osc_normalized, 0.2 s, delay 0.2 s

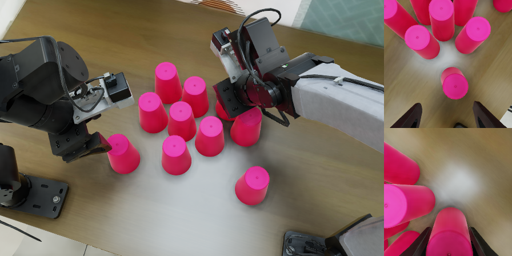R 269 -65 64, 37 33 -87, 67 -74 0, 50. L 111 142 132, 22 -37 -90, -84 -54 2, 64. Camera -96 -68 705, 39 9 -92, 21 -98 -1

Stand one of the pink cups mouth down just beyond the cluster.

[0.024, 0.001, 0.108, -0.003, 0.004, 0.000, -0.05, -0.020, -0.019, -0.065, 0.002, -0.003, -0.032, -0.38]
